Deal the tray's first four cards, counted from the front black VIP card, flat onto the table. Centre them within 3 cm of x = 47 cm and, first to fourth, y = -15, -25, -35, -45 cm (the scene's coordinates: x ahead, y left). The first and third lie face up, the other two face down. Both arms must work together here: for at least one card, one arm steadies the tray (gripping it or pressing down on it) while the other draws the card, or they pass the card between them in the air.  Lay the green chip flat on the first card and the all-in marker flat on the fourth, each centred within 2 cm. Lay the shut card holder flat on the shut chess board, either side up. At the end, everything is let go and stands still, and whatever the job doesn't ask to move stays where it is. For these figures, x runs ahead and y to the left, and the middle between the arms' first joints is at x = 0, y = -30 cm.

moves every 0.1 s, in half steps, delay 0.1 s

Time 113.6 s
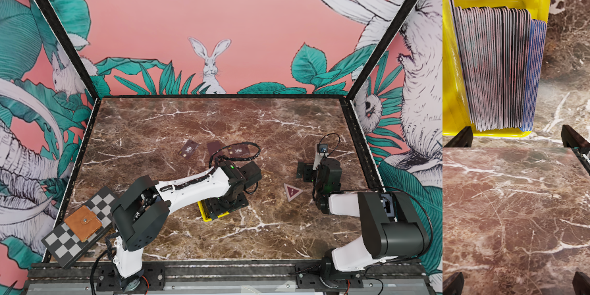C557 R591712372514550586599488491095 L506712324498600499591502541079

L494498521500470500500
L495498519500480500500
L497498520500490500500
L497498520
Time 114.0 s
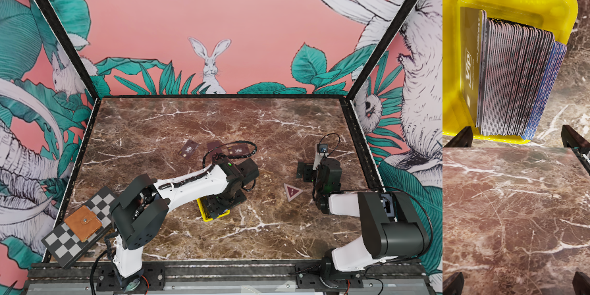C557 R591712372514550586599488491095 L505712326498600499585502552079

L499498517
L503498513
L505498509
L505498509
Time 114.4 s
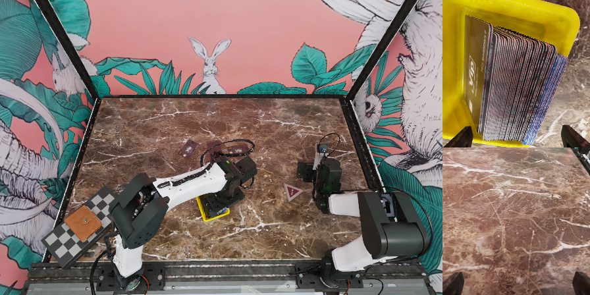C557 R591712372514550586599488491095 L504712327498600499584502554079

L505498509
L505498509
L504502508
L500506503
L497510500
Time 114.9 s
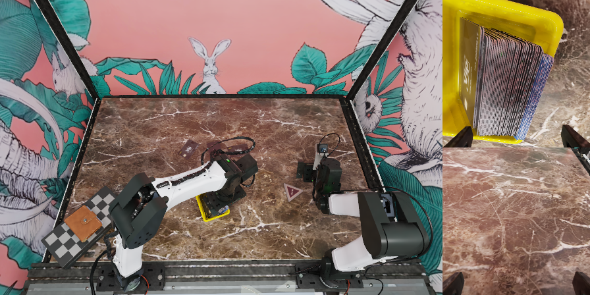C557 R591712372514550586599488491095 L505711328500600500584500554079

L497510497
L498506499
hold
hold
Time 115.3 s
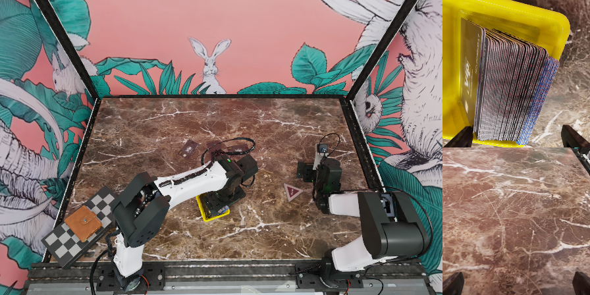C557 R591712372514550586599488491095 L505712328498600499584502554079

L499500504
L498500506
L497500510
L498500512
L501498508
L502498504
